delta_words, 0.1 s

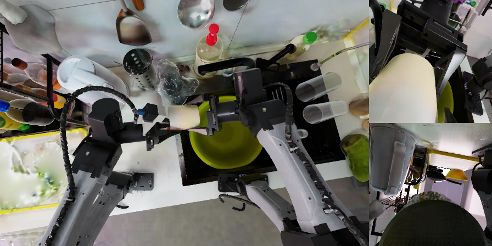R 8 490 84, -92 38 -6, 14 18 -97, 74. L -33 477 49, 96 26 12, 20 -31 -93, 25. Camera 873, -2 99 13, 100 2 0

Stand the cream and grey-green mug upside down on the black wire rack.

R right 2 down 4 tipright 1 close 41 L down 3 near 5 tipnear 1 cw 1 close 1
